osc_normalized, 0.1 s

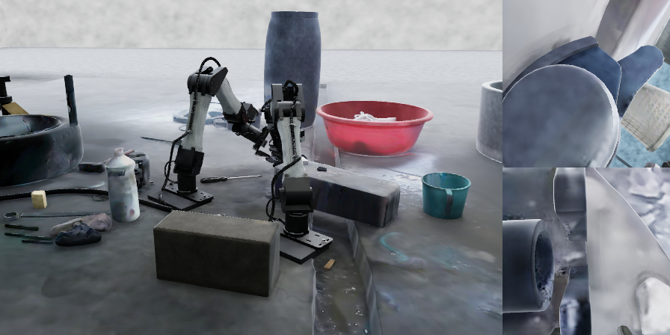R 414 107 52, 48 -3 -88, -7 -100 0, 32. L 447 197 90, 53 -70 -49, 57 -13 81, 86. Camera -885 -864 558, 71 64 -31, 67 -74 0

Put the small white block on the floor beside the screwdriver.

[-0.021, -0.046, 0.105, 0.005, -0.012, 0.077, 0.32, -0.019, -0.011, 0.029, 0.048, -0.025, -0.058, -0.82]
